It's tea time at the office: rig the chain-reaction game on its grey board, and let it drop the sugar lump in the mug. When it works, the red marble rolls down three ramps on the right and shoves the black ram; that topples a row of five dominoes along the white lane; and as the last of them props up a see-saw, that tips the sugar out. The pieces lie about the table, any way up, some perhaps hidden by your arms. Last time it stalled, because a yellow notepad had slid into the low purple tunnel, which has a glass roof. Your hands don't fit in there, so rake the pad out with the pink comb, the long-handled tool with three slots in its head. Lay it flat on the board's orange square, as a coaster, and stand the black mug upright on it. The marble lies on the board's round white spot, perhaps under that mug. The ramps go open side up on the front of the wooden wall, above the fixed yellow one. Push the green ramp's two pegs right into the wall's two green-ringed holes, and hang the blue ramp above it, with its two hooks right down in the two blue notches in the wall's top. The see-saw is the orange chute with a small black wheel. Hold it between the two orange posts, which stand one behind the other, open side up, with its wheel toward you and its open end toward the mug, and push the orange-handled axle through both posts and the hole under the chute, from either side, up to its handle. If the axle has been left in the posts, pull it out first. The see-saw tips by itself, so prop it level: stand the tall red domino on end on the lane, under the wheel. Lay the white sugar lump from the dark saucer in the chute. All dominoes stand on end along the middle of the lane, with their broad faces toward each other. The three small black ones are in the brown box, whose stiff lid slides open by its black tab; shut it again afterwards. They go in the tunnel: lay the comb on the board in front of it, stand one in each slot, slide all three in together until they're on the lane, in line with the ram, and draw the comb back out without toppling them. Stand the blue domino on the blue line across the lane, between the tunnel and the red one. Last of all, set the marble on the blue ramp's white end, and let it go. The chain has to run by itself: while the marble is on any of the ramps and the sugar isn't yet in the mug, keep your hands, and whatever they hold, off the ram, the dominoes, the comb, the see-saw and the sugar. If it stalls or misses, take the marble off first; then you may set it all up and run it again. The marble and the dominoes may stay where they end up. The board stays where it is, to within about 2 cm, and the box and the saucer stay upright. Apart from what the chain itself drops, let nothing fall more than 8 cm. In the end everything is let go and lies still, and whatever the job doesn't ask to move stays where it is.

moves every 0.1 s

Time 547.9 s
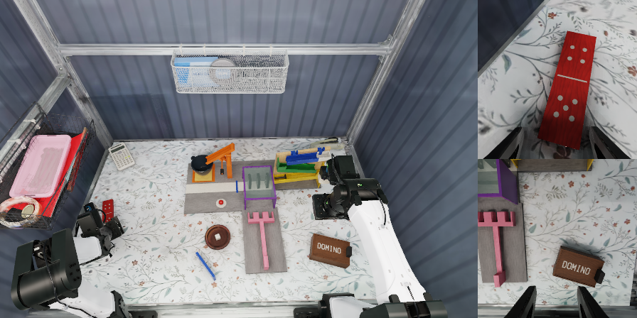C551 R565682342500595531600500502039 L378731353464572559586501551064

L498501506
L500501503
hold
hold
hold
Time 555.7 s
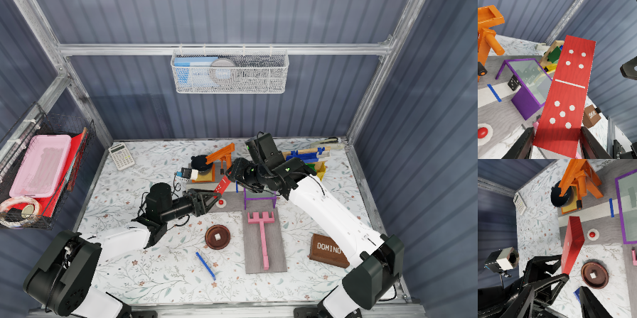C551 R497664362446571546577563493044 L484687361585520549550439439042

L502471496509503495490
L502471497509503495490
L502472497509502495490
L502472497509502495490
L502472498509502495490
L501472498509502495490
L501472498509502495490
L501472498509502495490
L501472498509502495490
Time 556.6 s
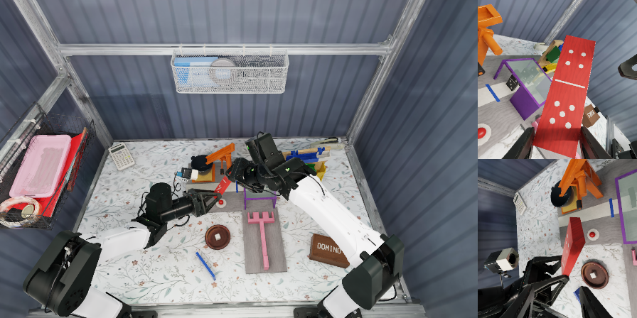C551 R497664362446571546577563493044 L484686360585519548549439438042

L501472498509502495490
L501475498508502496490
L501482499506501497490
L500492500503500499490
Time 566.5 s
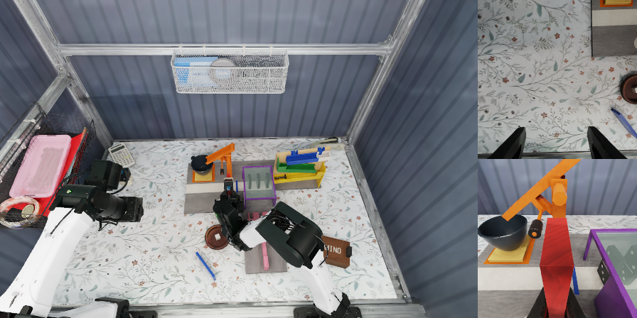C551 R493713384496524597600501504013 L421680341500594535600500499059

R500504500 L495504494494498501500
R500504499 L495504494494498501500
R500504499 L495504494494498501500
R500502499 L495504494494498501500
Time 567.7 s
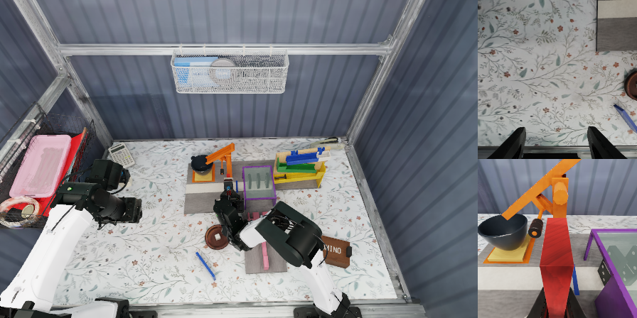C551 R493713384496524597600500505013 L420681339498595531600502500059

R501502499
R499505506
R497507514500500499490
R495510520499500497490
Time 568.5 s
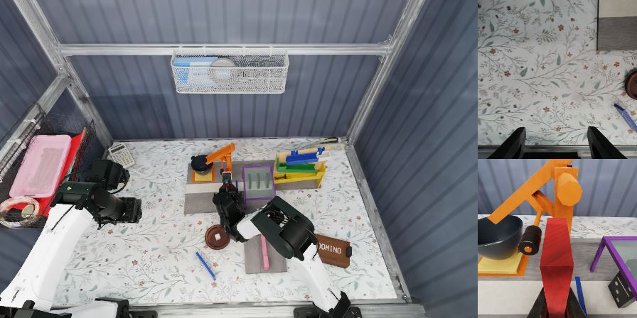C551 R491716393497524597600499504013 L420681339498595530600502500059

R493505514498500498490
R489504505499501498490
R485504499
R485504496
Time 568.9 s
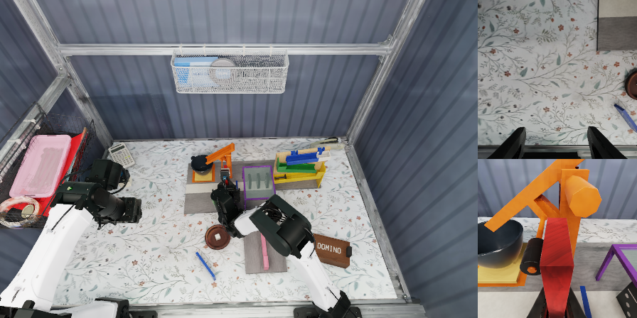C551 R489716396498523597600499503013 L420681339498595530600502500059

R484504495
R483503495499500499490
R484503495
R488503496
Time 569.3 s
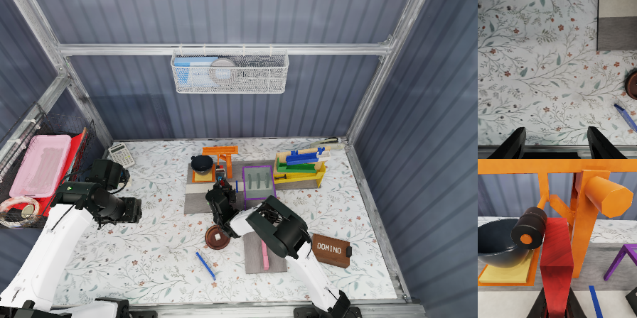C551 R485716396498523597600498503013 L420681339498595530600502500059

R489505496
R491508497
R493508497
R494508497
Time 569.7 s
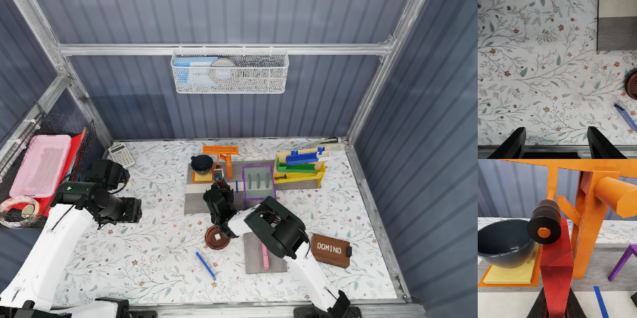C551 R484716396498522597600498502013 L420681339498595530600502500059

R495508496
R496506499498499500490
R497504502499499501490
R496504502
R496504501
R495504500
R496504500
R496504500
R496504500
R496504500
R496504500
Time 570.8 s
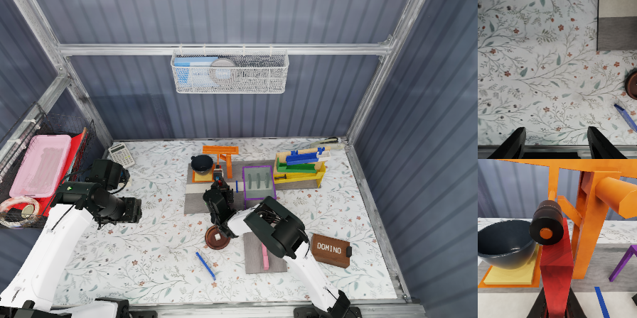C551 R484716396498522597600498503013 L420681339498595530600502500060

R496504500
R497504499
R498504499
R499504499
R499503499
R499504499
R499504499
R500504499
R500504499
R499504499
R499504499
R498504498498499500490
R498505497496499500490
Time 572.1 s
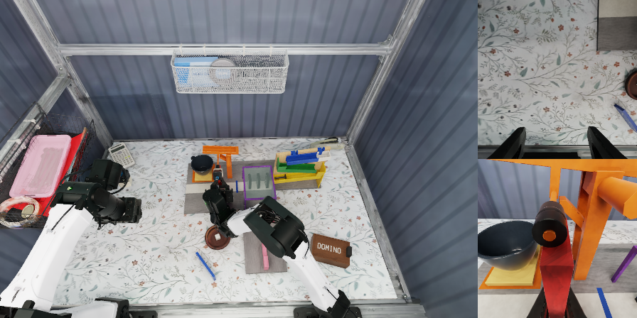C551 R483716397498522598600499503013 L420681339498595530600502500060

R498505497496499500490
R498505498496499499490
R499505498497499499490
R499505497497498499490
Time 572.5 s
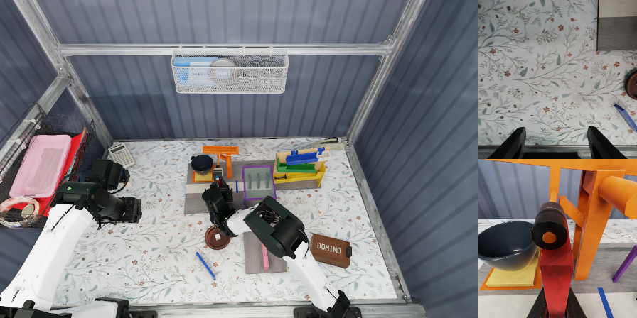C551 R483716397498523597600500502013 L420681339498595530600502500060

R499505497497498499490
R499505497497498499490
R499505497497498499490
R499505497497498499490
R499505497497498499490
R499505497497498499490
R499505497497498498490
R499505497497498498490
R499504497498499498490
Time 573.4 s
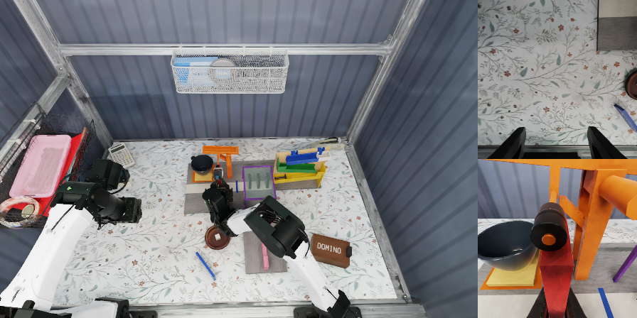C551 R483716397497523597600501503013 L420681339498595530600502500060

R499504497
R500505497
R499504496
R498502496497499499490
R498504496
R498506496
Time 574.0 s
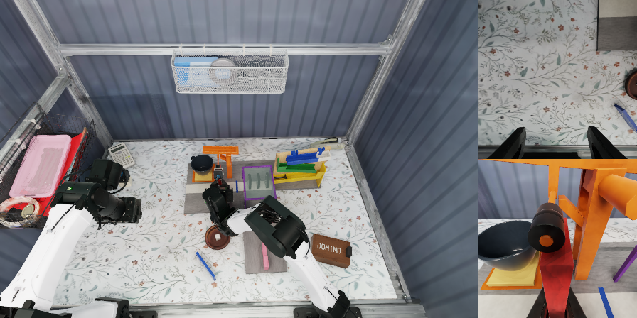C551 R483716397497524597600501503013 L420681339498595530600502500060

R498506496
R498506496
R498505496
R498505496
R498505496
R498505496
R498504496
R498504496
R498504496
R498504496
R498504496
R498504497
R498504497
R498504497
R498504497
R498505496
R498505496499500497490
R498505496499501497490
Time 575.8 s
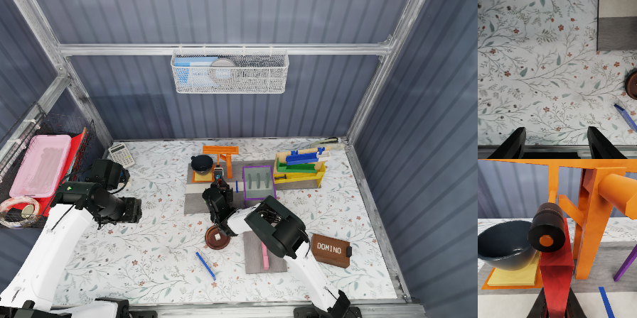C551 R483716397497524597600502503013 L420681339498595530600502500060

R498505496
R499505497
R500505498
R501505499
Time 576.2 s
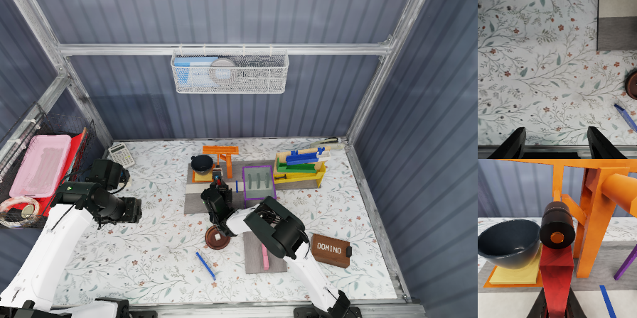C551 R482716396497525597600501503013 L420681339498595530600502500060

R501505499
R501505499
R501505499
R502505500
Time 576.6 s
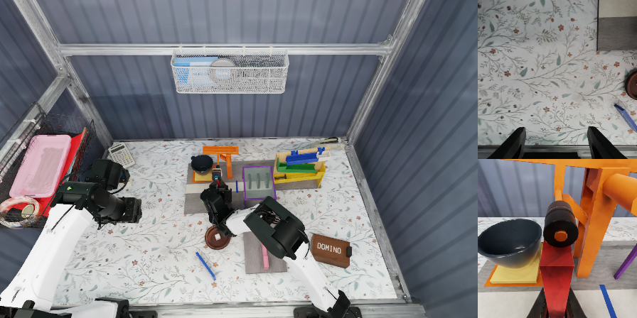C551 R482716396498525597600501502013 L420681339498595530600502500060

R502505500
R502505500
R502505500
R502504500
R502504500499500499540
R502504500499500499540
R502502501500500500534
R503484508505502505505
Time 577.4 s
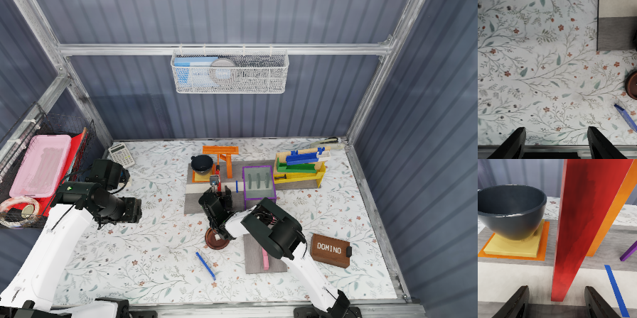C551 R482726392496534594599492507054 L420681339498595530600502500060

R503472512508504508500
R503468514510504509500
R503468514510504510500
R503467514510504510500
R503467514510505510500 L514507496494495496500
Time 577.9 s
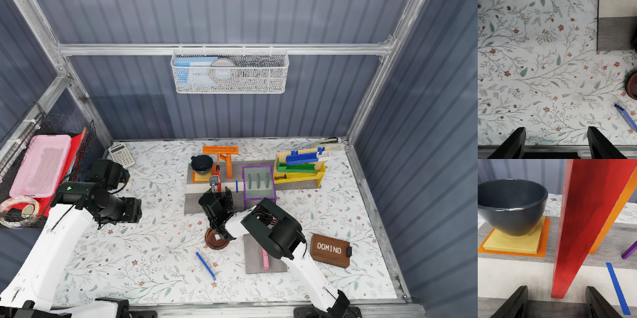C551 R481726392496535593599491508055 L420681339498595530600502500060

R503467514510505510500 L527513492489490492500
R503467514510505510500 L525512492489490492500
R507467503510505509500 L530516489487488491500
R512468493509506509500 L533517488485485490500
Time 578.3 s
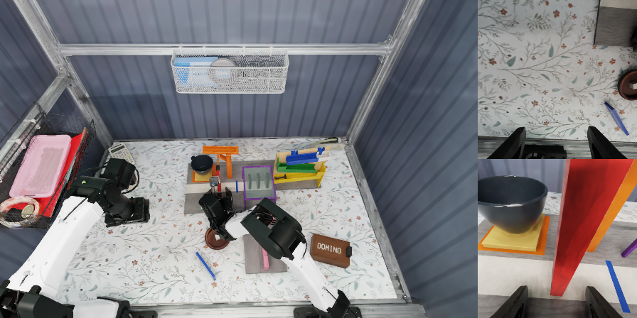C551 R482727391496536593599491507055 L426685338501598520599497510060

R511466494510506509500 L529513490487488491500
R508459492510506509500 L532516489485486491492
R507457491510507508500 L534516488483484491492
R506457495510506508500 L529513489486487492494
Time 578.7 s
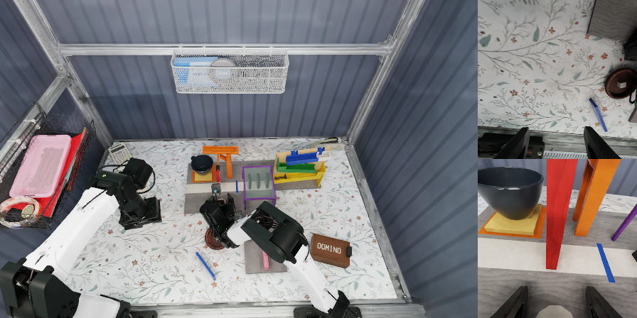C551 R484728384497537593599490507055 L435691337506600507597493522052

R505457487509505507500 L532516488484486492494
R505455480507504507500 L534517486482484491495
R505456486507504508500 L530513487485488493500
R515450493505504507500 L530514488485487492500
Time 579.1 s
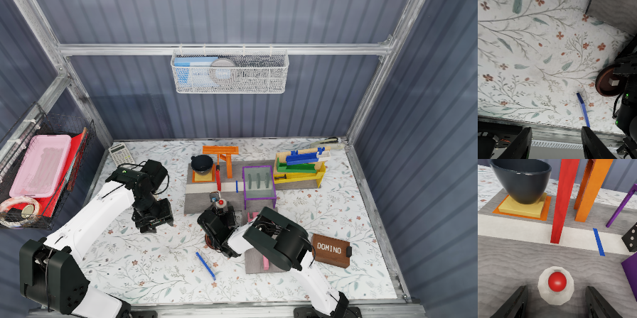C551 R484728374496540592598485511055 L443696336512599495593491535047

R528445501503506506500 L531512490486487492495
R537441502501507505500 L533513492485487492495
R537437503500507506500 L535516492484487492500
R538442501499506505500 L534516491484486492500
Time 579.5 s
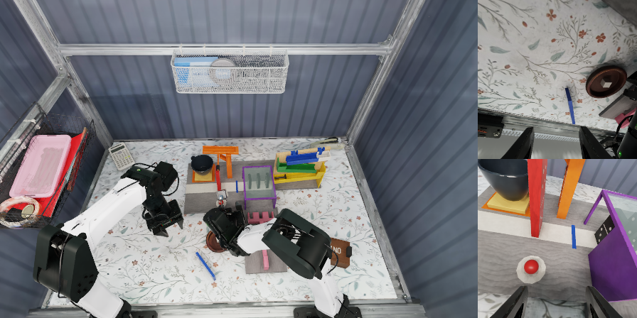C551 R494719370500547588598481511055 L451701335519597484588491547043

R538450499497506503500 L533514489484486492500
R539454497496506502500 L531516487484487492500
R539455496495505502500 L530519486483488493500
R540456495494505503500 L528522484482489493500
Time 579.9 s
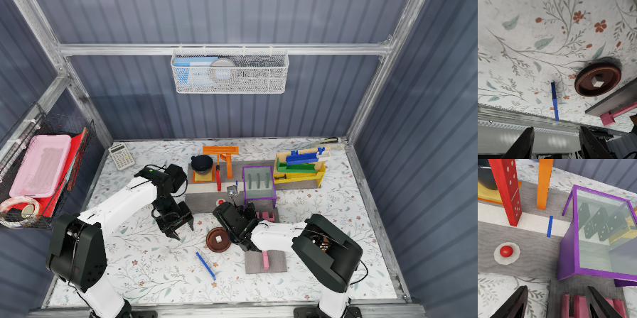C551 R505712365504558582596477512055 L459706335527593476581491558043

R539453495494505504500 L521526480483492496500
R538451496494505505500 L515529478484495499500
R535450497495505505500 L511528478485497501500
R534450497495505505500 L508519482488498501500
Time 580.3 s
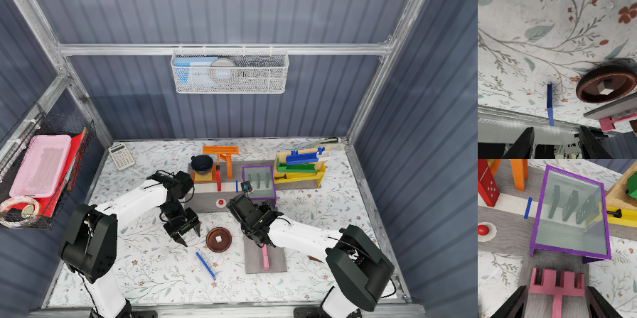C551 R518706359508569572596475514055 L463714332529590468578497562043

R535452496495504505500 L505511484491499500500
R537455494495504505500 L503504485493499500500
R539458493494503505500 L502502484493499500500
R538459493494503506500 L502502484493499500500
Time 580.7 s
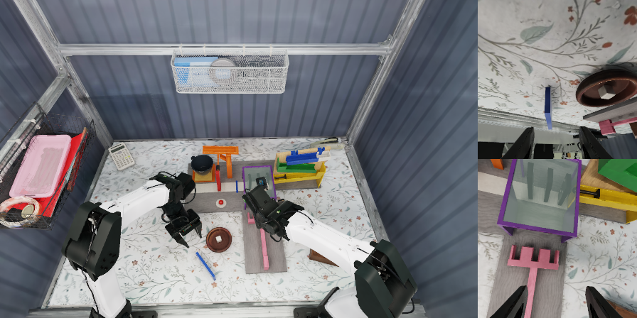C551 R530700353511580559596476514055 L464715332530590467578497563043

R536460494494502506500 L502502484493500500500
R535461493494502508500 L501502484493500500500
R536462492495502509500 L501502484493500500500
R535463493496502509500 L501502484493500501500
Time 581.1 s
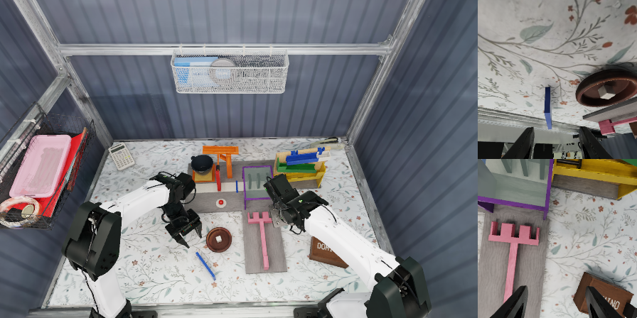C551 R542695347511589544597482514055 L464715332530590467577497563043

R535464492496503510500 L501502484493500501500
R534466493496503511500 L501502484493500501500
R532468494497502511500 L501502484493500501500
R520472500502500509500 L501502484493500501500
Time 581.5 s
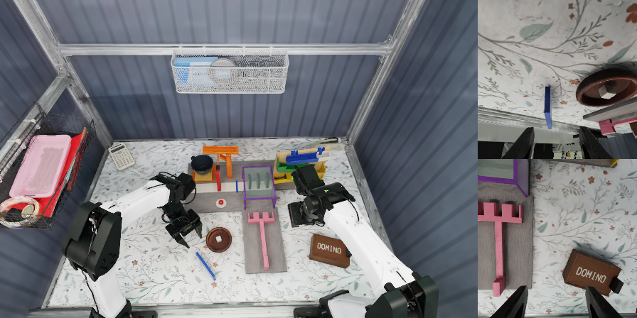C551 R554691341506596528599491509055 L464716331530589467578497563043

R516472505506500507500 L500502485493500501500
R516472509509502506500 L499501488494500501500
R519470513511504505500 L499501493496499500500
R519471515512504504500 L499501495
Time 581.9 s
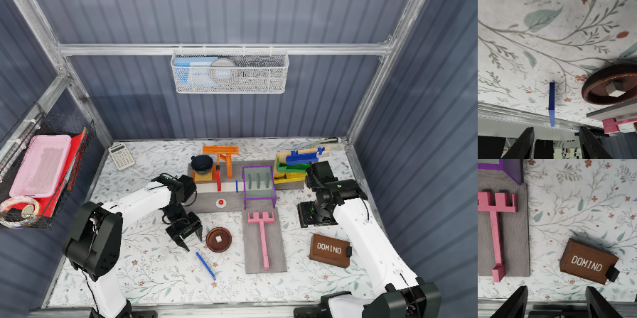C551 R559690338502598522600497507055 L465716329530588464578500563043

R515472515513503503500 L499501495
R514473516513502502500 L499501496
R514474516514503502500 L499501497
R514474517514503501500 L499500497
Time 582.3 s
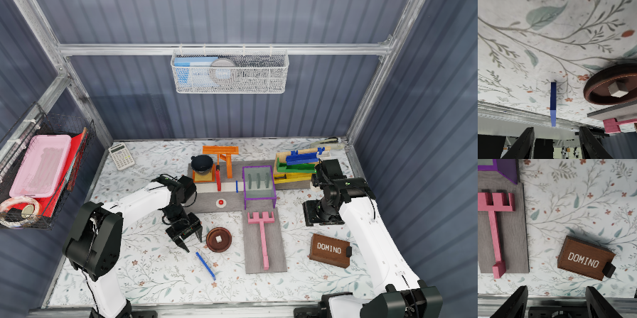C551 R562688338500598520600499505055 L464716329530588463577500563043

R514475517514503501500 L499500498
R513474518514503501500 L499500498
R511476518515502500500 L499500498
R508478519515501500500 L499500498
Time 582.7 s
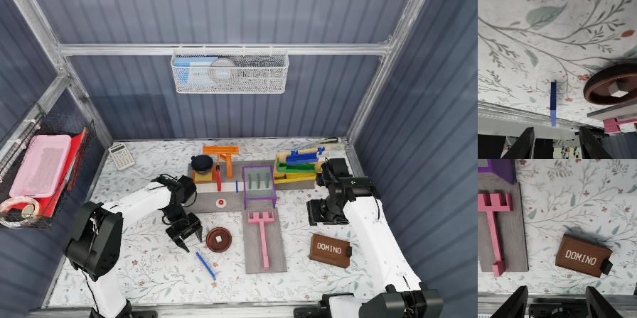C551 R564687337499598519600501503055 L465716329530588463577500563043

R507479519515501499500 L499500498
R507479519515501499500 L499500498
R507479519515502499500 L499500498
R507479519515502499500 L499500498
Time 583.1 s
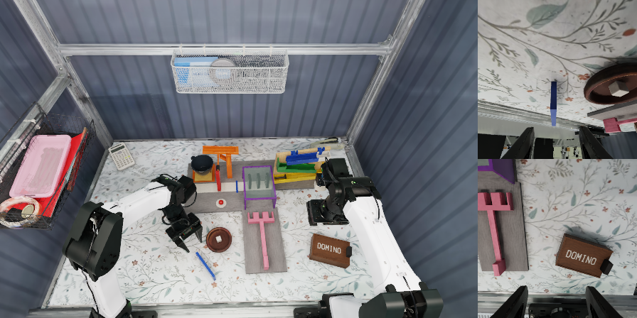C551 R564687337499598519600501503055 L465716328530588463577501563043

R507479519515502499500
R507479519515502499500
R507479519515502499500
R507481517514501499500
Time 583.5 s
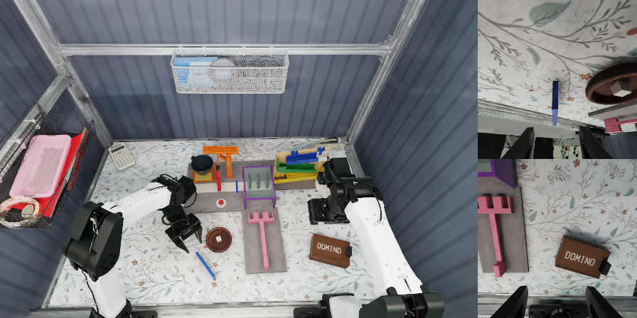C551 R564685338499597523600501502055 L464716328530587462577501563043

R505485515511501499500
R503492512507500499500
R502496510505500499500
R502497509504500499500
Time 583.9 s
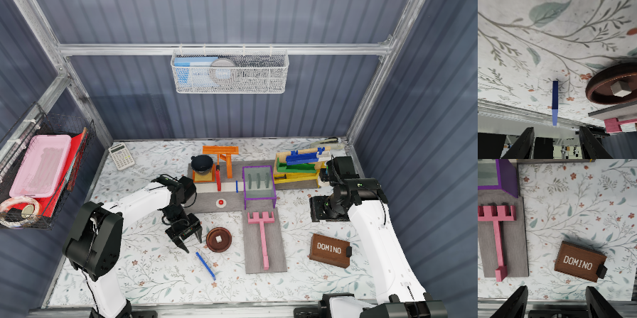C551 R565683340499596528600501502055 L464716328530587462577501563043

R502497508504500499500
R502497508504500499500
R502497508504500499500
R502497508504500499500
R502497508504500499500
R502497508504501499500
R502498507503501499500
R502498505
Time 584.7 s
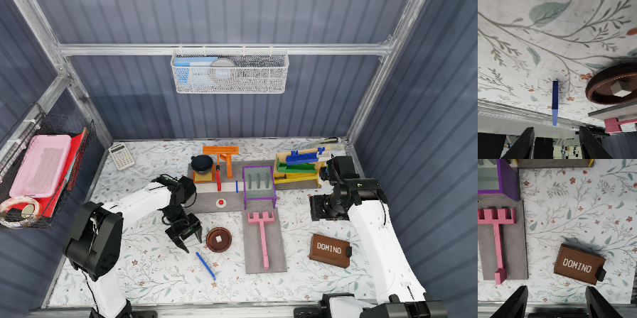C551 R565682341499595530600500502055 L464716328530587462577501563043

R502499504
R501499503
R501499503
R501499503
R501499503
R501499503
R501499503
R501500502
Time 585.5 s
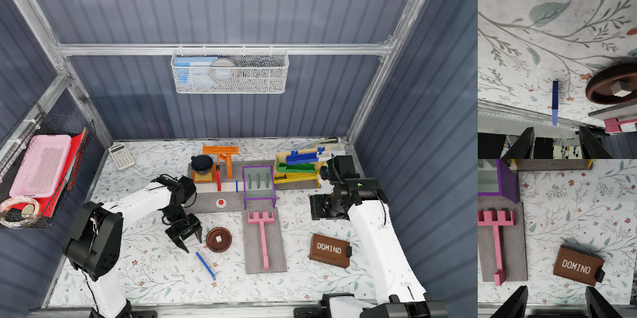C551 R565682341500595531600500502055 L464716328530587462577501563043

hold
hold
hold
L503509497500501500500
L506516495501502499500
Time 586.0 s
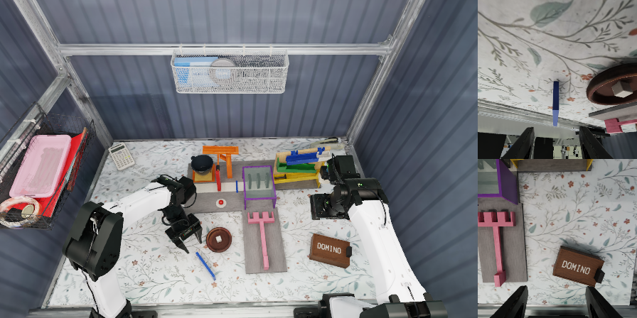C551 R565682342500595531600500502055 L464716328530587462577501564043

L507518495
L509517497502501498500
L510514501503500497500
L510513502503500497500
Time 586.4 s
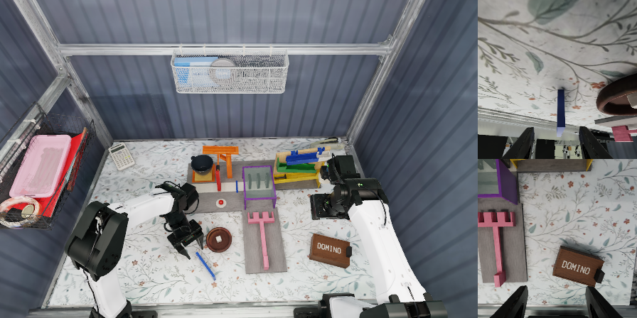C551 R565682342500595531600500502055 L465722325529587461578502563043

L509510502502500498500
L507508501
L506508499
L505508497500501499500
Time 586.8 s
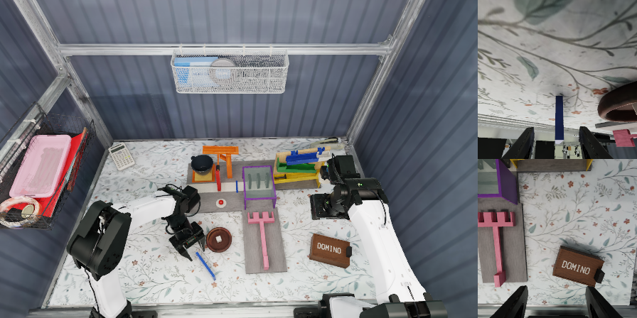C551 R565682342500595531600500502055 L466724324530587461578502563043

L505508496
L505506499
L504504500
L504502501
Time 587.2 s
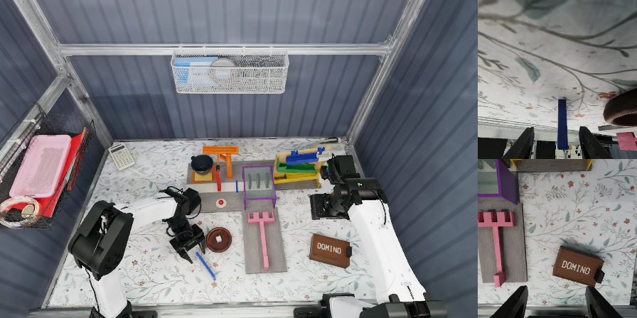C551 R565682342500595531600500502055 L466726323529587460578502562043

L504502502
L503502501
L503501501
L503501501
L503501501
L503501501
L503501501
L503501501
L503501501
L503501501
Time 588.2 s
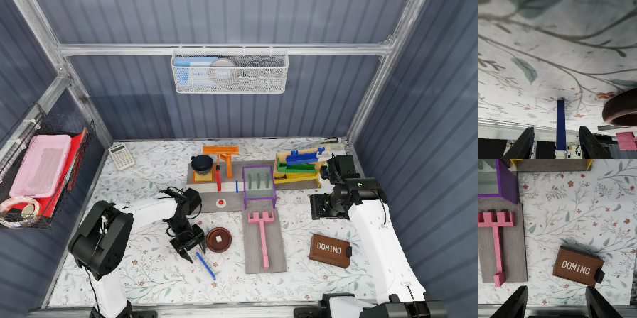C551 R565682342500595531600500502055 L467726323530587460578501562043

L502501501
hold
hold
hold
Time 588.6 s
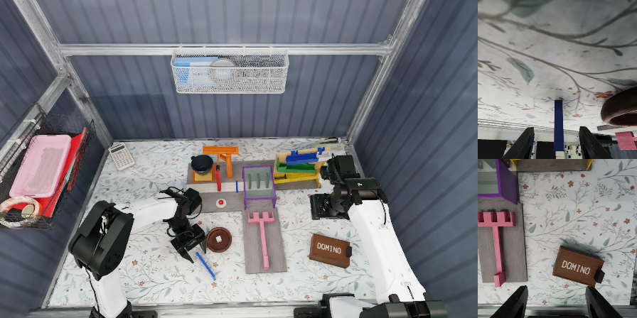C551 R565682342500595531600500502055 L467726323530587461579501562043

L500501500500500500460
L500500500500500500460
L500500500500500500478
L500500500500500501493
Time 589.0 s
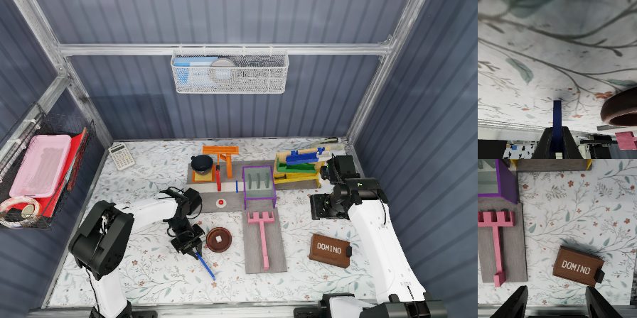C551 R565682342500595531600500502055 L467726323530587461579501562008

L500500500500500501493
L500500500500500501493
L496481504502500503493
L493461507505500506493
L498450518512502508493
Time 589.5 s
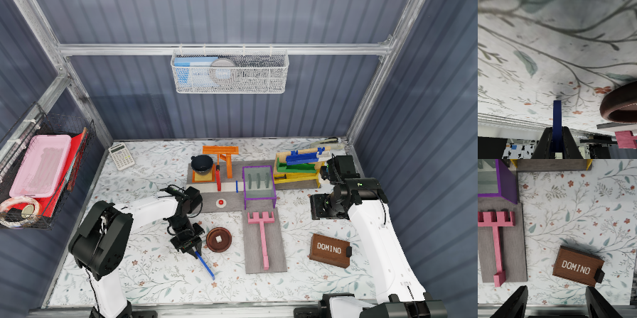C551 R565682342500595531600500502055 L467722324528588461578502562008

L504446527520504508493
L507456530522506510493
L505469530521507513493
L504473532523507514493
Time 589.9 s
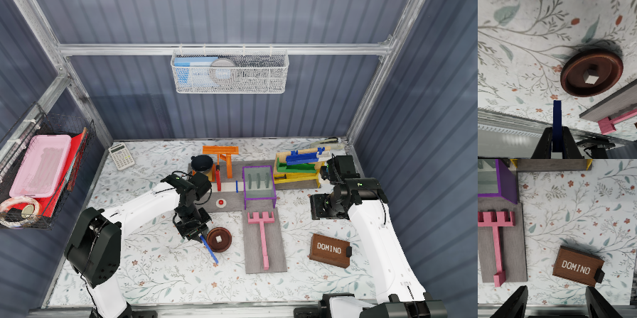C551 R565682342500595531600500502055 L473710333520596479583495556008

L504474534524507514493
L505475537526507513493
L506475539527507512493
L507475541529507512493
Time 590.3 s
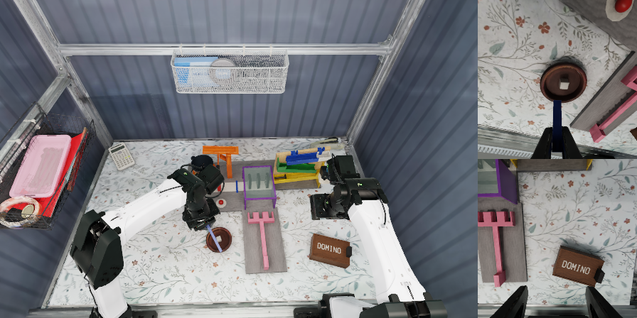C551 R565682342500595531600500502055 L477703341510599500588491547008

L509474544530508512493
L512474547531508511493
L514474551532508511493
L514476552533508511493
